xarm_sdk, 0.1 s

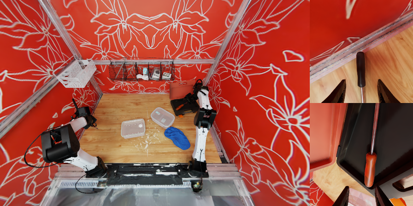R 539 -343 95, 30 39 -87, -69 -54 -48, 38. L 335 517 60, 31 52 -79, 86 -51 0, 50. Camera -61 -56 790, 65 0 -76, 0 -100 -1
right.set_servo_cartesian([539.4, -343.4, 95.0, -150.9, 6.3, -48.6])
right.set_gripper_position(331)
left.set_servo_cartesian([335.4, 517.0, 60.0, -180.0, -37.4, 59.4])
left.set_gripper_position(438)

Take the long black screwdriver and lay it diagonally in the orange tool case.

right.set_servo_cartesian([539.4, -343.3, 94.9, -150.9, 6.3, -48.5])
right.set_gripper_position(329)
left.set_servo_cartesian([334.9, 516.5, 53.5, -179.8, -37.1, 59.0])
left.set_gripper_position(445)
